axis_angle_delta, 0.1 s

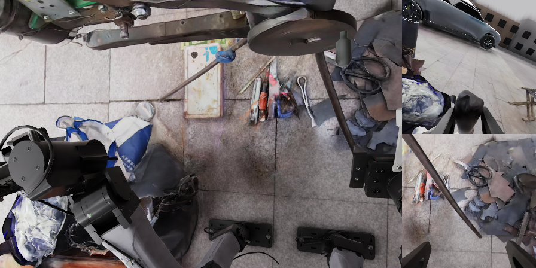R 276 -173 309, 49 2 -87, 1 -100 -2, 92. L 252 466 512, -9 100 1, 92 8 39, 32. Camera 300 -1 855, 1 30 -96, 0 -96 -30

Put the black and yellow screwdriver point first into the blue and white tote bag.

right position: 0.0 0.0 0.0; gripper: 9.2
left position: -2.8 4.5 -4.4; rotation: -0.23 -0.10 0.97 17.1; gripper: 0.0
